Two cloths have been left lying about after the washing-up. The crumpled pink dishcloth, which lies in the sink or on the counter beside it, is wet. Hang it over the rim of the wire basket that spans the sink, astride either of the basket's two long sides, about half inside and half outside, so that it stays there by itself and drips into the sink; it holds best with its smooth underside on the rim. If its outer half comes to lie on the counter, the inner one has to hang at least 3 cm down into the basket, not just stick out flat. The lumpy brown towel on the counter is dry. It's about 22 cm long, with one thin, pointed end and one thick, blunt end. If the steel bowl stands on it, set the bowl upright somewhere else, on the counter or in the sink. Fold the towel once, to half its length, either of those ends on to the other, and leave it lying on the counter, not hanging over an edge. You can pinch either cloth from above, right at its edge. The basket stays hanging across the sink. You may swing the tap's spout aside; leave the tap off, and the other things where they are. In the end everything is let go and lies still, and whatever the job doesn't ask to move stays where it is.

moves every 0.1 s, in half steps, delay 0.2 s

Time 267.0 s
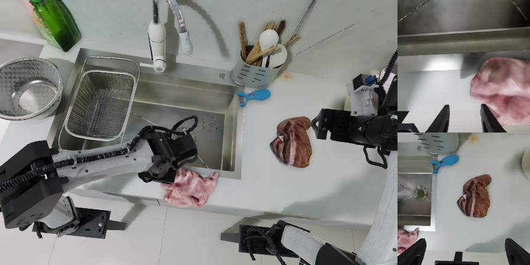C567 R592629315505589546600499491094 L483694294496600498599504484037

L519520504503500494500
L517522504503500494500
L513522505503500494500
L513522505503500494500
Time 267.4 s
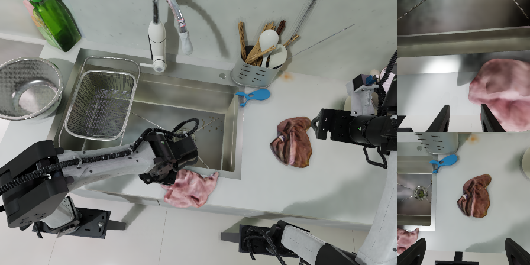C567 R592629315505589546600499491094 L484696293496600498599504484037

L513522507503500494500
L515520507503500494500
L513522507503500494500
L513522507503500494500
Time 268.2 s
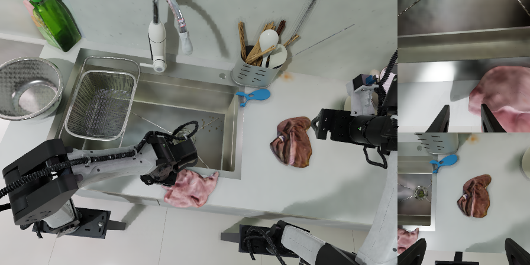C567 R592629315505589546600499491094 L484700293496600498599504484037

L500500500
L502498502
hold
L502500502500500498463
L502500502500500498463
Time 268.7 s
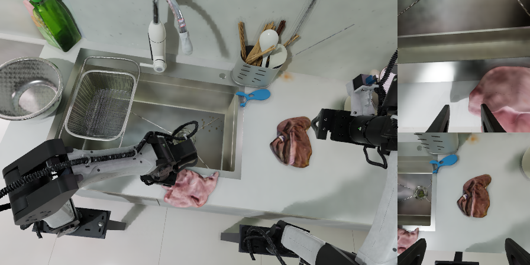C567 R592629315505589546600499491094 L484701293496600498599504484037

L500500502502500500486
L500500504502500500493
L500500504502500500493
L500500504502500500493
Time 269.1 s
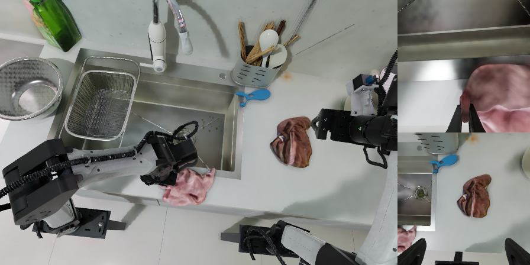C567 R592629315505589546600499491094 L484700293497600497599503484008

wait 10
L505454506
L509408505
L513364509
L511338509
L492336517
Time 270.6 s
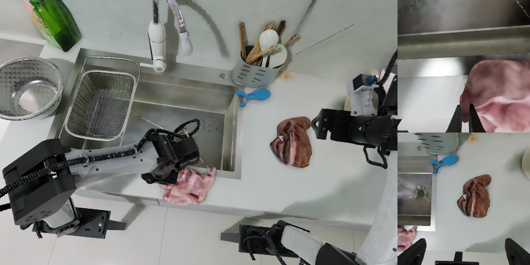C567 R592629315505589546600499491094 L486695294496600497599503484008

L472342525
L451368553497500508493
L438390581495502509493
L432432585493504513493
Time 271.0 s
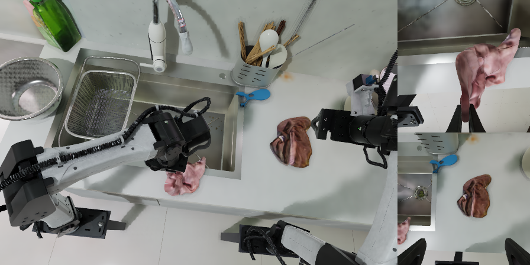C567 R592629315505589546600499491094 L491672299502600500599498484008

L440466579491508513493
L447482568491510511493
L464484542493512507493
L467486548496510502493
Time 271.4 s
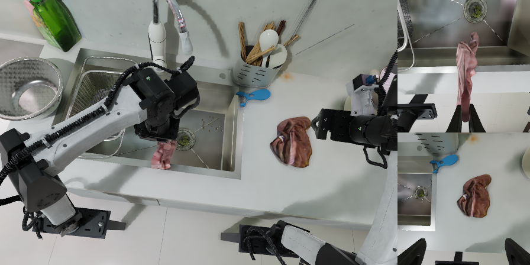C567 R592629315505589546600499491094 L484661315499600500599501488008

L467492556498510502493
L463498572498508500493
L472498557498506500493
L473506553498506500493
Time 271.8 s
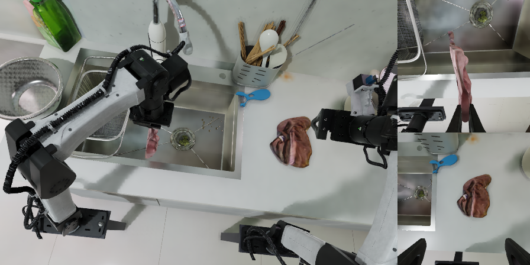C567 R592629315505589546600499491094 L479661324498600498599502486008

L473514555498506500493
L469522570
L474518557
L480524558502502498493
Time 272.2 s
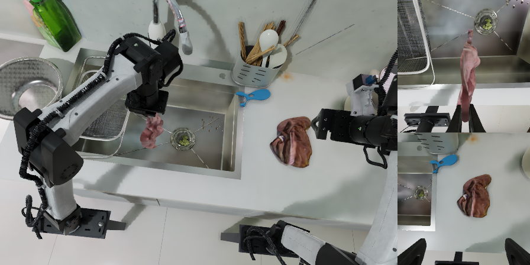C567 R592629315505589546600499491094 L475664334496600497599503486008

L486530560506504495493
L485538570507502493493
L487532566507502493493
L488528560507502493493
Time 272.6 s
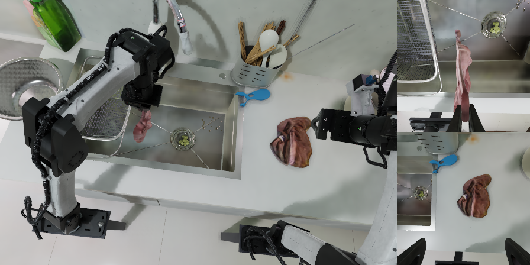C567 R592629315505589546600499491094 L470670341495600494599505487008

L493524551506504495493
L495520547506502495493
L495516545506502495493
L494510543508502495493
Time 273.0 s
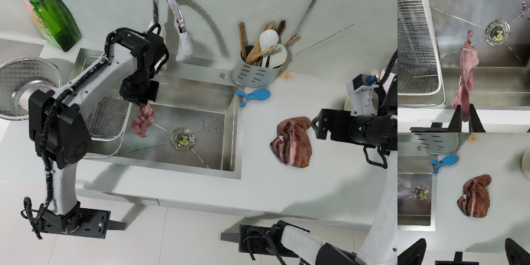C567 R592629315505589546600499491094 L467676347495600494599504488008

L496504539508502495493
L498504536508502495493
L497504534508502495493
L497504534508502495493
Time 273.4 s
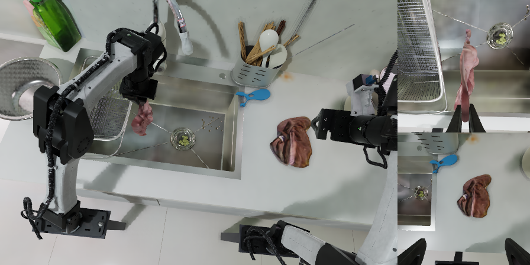C567 R592629315505589546600499491094 L466680351495600494599504488009

L495504535508500495493
L497500530506500495493
L499498526506502495493
L502494522506502495493
